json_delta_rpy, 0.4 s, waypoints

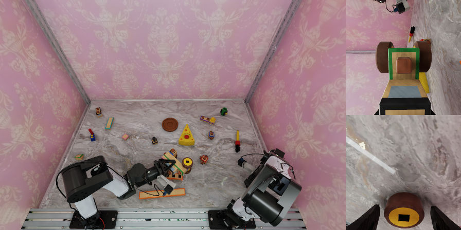R 153 -449 18, 0 -1 -100, 63 -78 1, 74. L 216 -49 110, 47 -88 -10, -7 8 -99, 31. Camera -114 -57 872, 64 1 -77, 0 -100 -1

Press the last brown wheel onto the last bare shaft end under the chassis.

{"right": {"position": {"x": 0.1, "y": 0.7, "z": 0.4}, "rotation": {"roll": 0.3, "pitch": 0.1, "yaw": -0.3}, "grip": 0.45}, "left": {"position": {"x": -0.1, "y": -0.3, "z": 0.4}, "rotation": {"roll": 0.6, "pitch": 0.4, "yaw": -0.1}, "grip": 0.23}}
